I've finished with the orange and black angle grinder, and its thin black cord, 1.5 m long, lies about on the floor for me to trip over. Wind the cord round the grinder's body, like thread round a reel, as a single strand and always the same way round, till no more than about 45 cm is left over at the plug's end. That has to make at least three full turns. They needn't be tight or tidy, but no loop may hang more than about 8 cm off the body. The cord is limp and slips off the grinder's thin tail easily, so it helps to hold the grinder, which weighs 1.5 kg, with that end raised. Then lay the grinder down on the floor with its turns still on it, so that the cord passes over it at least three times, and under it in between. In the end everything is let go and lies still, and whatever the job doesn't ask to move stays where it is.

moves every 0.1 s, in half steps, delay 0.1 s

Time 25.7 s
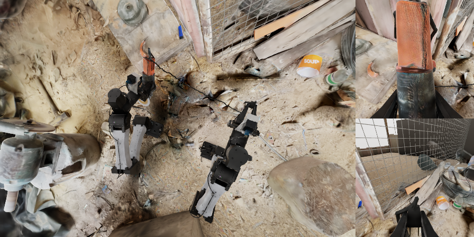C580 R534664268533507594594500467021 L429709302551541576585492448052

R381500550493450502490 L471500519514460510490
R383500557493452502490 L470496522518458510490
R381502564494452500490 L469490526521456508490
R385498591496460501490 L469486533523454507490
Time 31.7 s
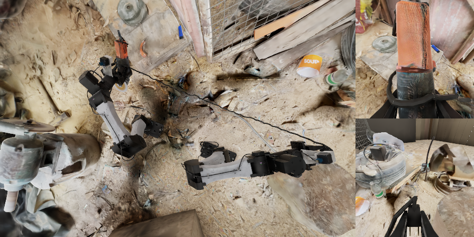C580 R606689225595522520521500402021 L395708324537545581592494461052

L492494506503496505490
L493496504503496505490
L493498504
L493500502
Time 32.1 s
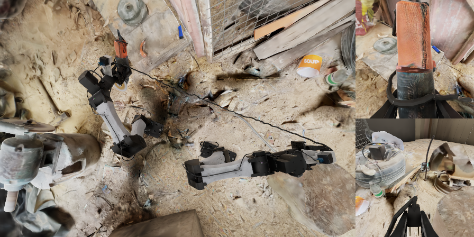C580 R606690225595523520520500402021 L394707325537544582592496461052

L496500501
L496500501
hold
hold
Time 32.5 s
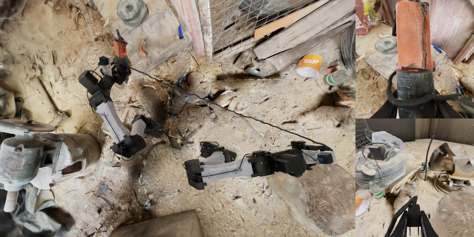C580 R606690225595523520520500402021 L394707325535545582592497462052

hold
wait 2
R477490520501490498490 L512498493
R453480538503480497490 L524498488502500499490
R413462568503466497490 L546500478504500499490
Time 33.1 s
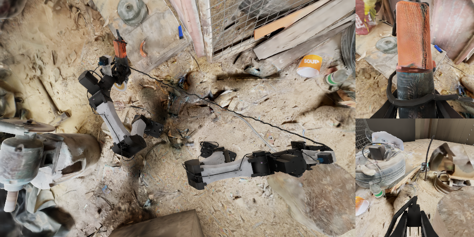C580 R606689226595522520521500402021 L394707325534545582593498463052

R380454594503452497490 L563506471506502495490
R366456606502444499490 L571520465504502493490
R363464607499442502490 L566532468500498492490
R366476606496444505490 L554538474498492493490
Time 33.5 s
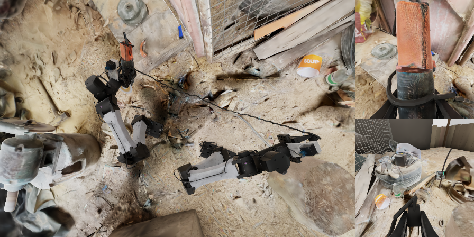C580 R591679237591514538539501408021 L403703320537540584591501459052

R367482604494444507490 L545534482498488493490
R365490589493446508490 L533528487499486496490
R366494571494448507490 L521522492502484499490
R367500554494448507490 L509518497504482501490
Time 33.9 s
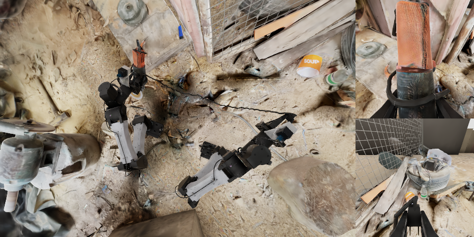C580 R566669258570510570571500429021 L418706311543539581589497454052

R370506545494448507490 L501518498503480503490
R369506540494446505490 L498518499501478504490
R368508542493446504490 L496520499501478504490
R368510544493446504490 L496522499499478504490
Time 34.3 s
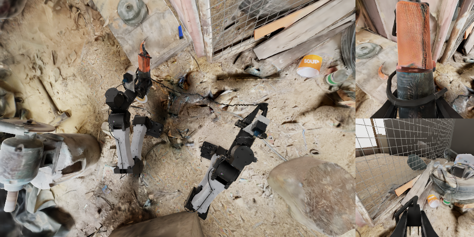C580 R543664266545507589589500455021 L424706306544537582588497453052

R368504542493446502490 L494524500499476504490
R375502542493448502490 L493524504498476506490
R378504545494450500490 L492522506500474506490
R375506556494450500490 L493518510503472505490
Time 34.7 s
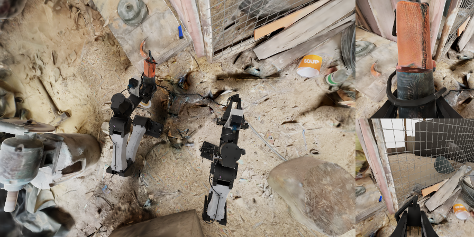C580 R521661273513507599599500487021 L430707300547539579587496451052

R372500566496450499490 L492514512507470506490
R383492592500462500490 L490508518507466504490
R395486615504472501490 L486502525509464505490
R403486630506480502490 L484498533511460503490
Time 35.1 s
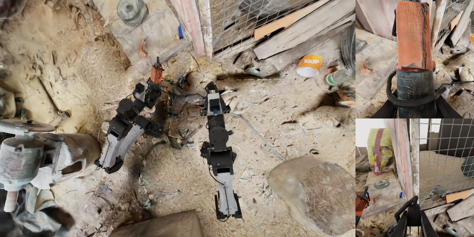C580 R500662286487510599599500513021 L436710293550543575584496446052

R410482634508484502490 L485494537514458502490
R409478631511484503490 L486490540516456503490
R408466625515484505490 L489490538514456502490
R407460622515484505490 L488488540516456501490
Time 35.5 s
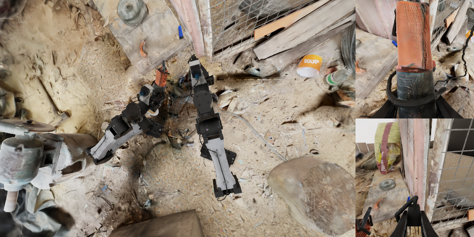C580 R486664311478513597598500522021 L441711290551544574583497444052

R404466626513482504490 L486484540516454501490
R388476615510478503490 L507480533519452499490
R373486602506476502490 L528476525521452500490
R350492570502470501490 L567470520523454499490
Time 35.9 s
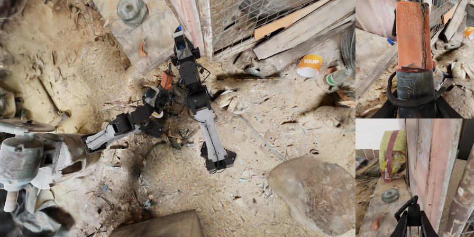C580 R471659334472506596596501528021 L448714287551547572582498443052

R334496544501468498490 L591458525525450493490
R353506489497468497490 L585446586531444486490
R376516448493470496490 L574434643537442482490
R444522414492480493490 L509428686539444480490
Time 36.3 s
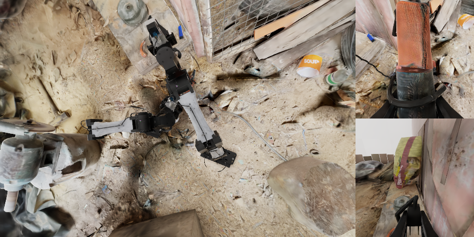C580 R448656341458501591591501542021 L470719283550555567581499441052

R499518399492488493490 L460428695539452487490
R571514394495500496490 L399432662538464493490
R616498397504510501490 L366444633534472498490
R639512406506516502490 L351456600529480502490
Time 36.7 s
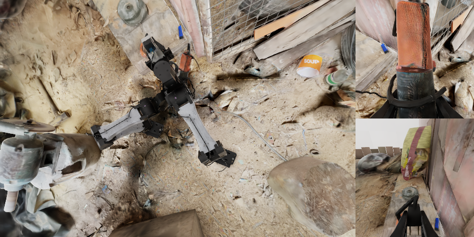C580 R448662328454509589589501546021 L466715309542548577589495454052

R640532417504520501490 L347466577526484504490
R622556413496520499490 L382472552524488505490
R607570407489520497490 L414480531521494506490
R602574397485520495490 L440484513519496508490
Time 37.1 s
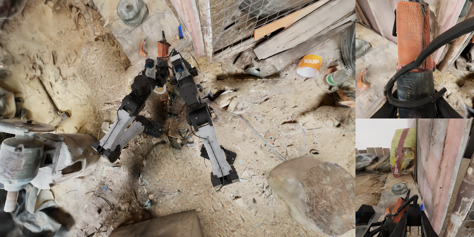C580 R471667313466508594594501535021 L443711321537544582592495462052

R605578392481522494490 L452484507515500507490
R610590391475526493490 L445480509515494505490
R609604393471526493490 L435478514517488505490
R611612395467528492490 L428474518519484506490
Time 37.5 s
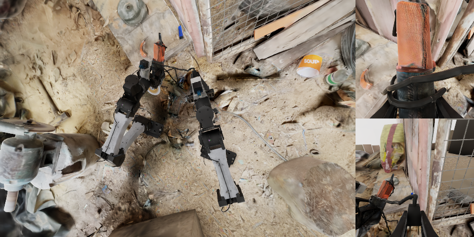C580 R489673296477511597597501523021 L438711319543545579589493455052

R614616396464530494490 L427474520519484508490
R616594405470540495490 L433478522519486508490
R616574414475546499490 L434480524516486509490
R613562423479552500490 L439480523516490509490
